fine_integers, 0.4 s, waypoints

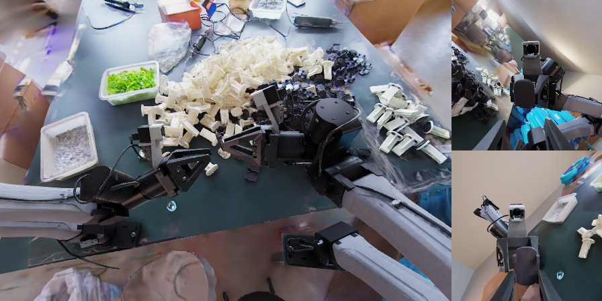R 167 -53 274, -1 100 -2, 73 -1 -68, 27. L 143 -2 259, 43 -86 26, -71 -15 69, 43. Camera -44 -80 628, 48 8 -87, 8 -100 -5
16688,-5298,27441,-14888,-6575,-6311,2661,14278,-156,25937,13688,-2172,10544,4271

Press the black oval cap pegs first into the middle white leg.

15826,-5177,28329,-14261,-7201,-6501,2218,14008,-77,27482,13061,-2241,10551,4198
